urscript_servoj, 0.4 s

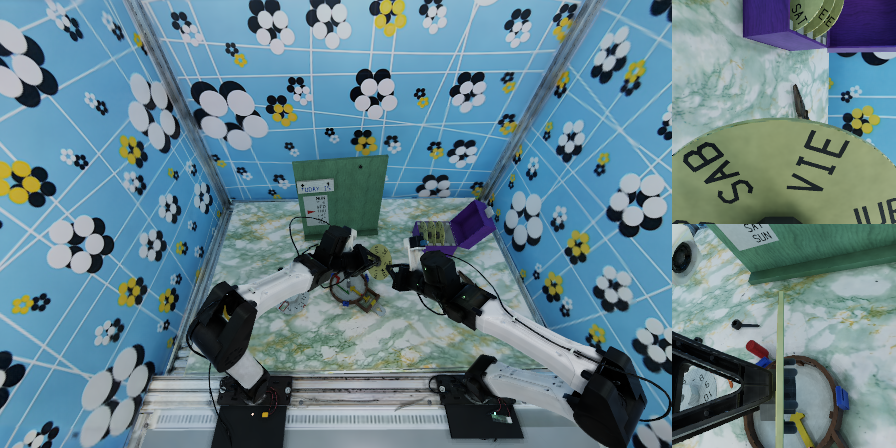R joints 38 62 40 -8 -2 34, 278 -82 194, 66 56 -50, 31 -81 -50, 2. L joints -38 91 60 -1 25 -63, 312 -38 181, 32 -81 -49, 0 -52 86, 25. Camera -129 66 893, 64 1 -77, 0 -100 -2
servoj([0.6679, 1.0793, 0.6970, -0.1398, -0.0290, 0.5855]) # right
rq_move(249) # right
servoj([-0.6689, 1.5947, 1.0477, -0.0145, 0.4402, -1.1003]) # left
rq_move(186) # left

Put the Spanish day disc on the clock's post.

servoj([0.6678, 1.0716, 0.7031, -0.1539, -0.0289, 0.5853]) # right
rq_move(185) # right
servoj([-0.6690, 1.5997, 1.0477, -0.0110, 0.4349, -1.1003]) # left
rq_move(255) # left
